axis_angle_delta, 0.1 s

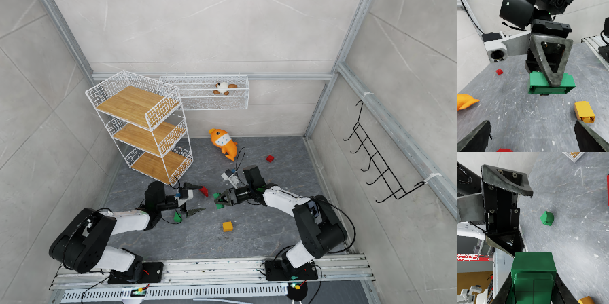R 236 -19 149, -10 93 -35, 46 -27 -85, 32. L 248 55 154, 22 -96 -16, -95 -18 -27, 87. Camera -135 -50 904, 65 -1 -76, -2 -100 0

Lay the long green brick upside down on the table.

right position: -2.4 -0.7 -2.7; rotation: -0.42 -0.12 0.90 20.5; gripper: 0.0
left position: 0.7 5.5 -2.8; rotation: 0.24 0.51 0.82 21.4; gripper: 8.7
